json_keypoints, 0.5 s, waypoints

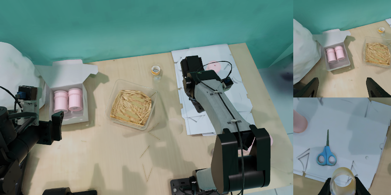R 294 -293 105, 12 -41 -91, -96 -27 0, 37. L 237 205 296, 75 -13 -65, -23 -97 -6, 81. Camera 14 -44 849, 39 -5 -92, -12 -99 0
{"right": {"points": [279.9, -244.1, 213.9, 321.1, -285.3, 105.2, 266.4, -300.4, 105.0]}, "left": {"points": [146.7, 221.0, 374.2, 225.4, 156.2, 293.3, 248.1, 254.2, 299.6]}}

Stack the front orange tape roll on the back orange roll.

{"right": {"points": [432.7, -137.3, 229.8, 484.6, -159.7, 120.8, 443.0, -191.3, 119.9]}, "left": {"points": [146.7, 221.0, 374.1, 225.3, 155.7, 293.2, 248.2, 254.6, 299.7]}}
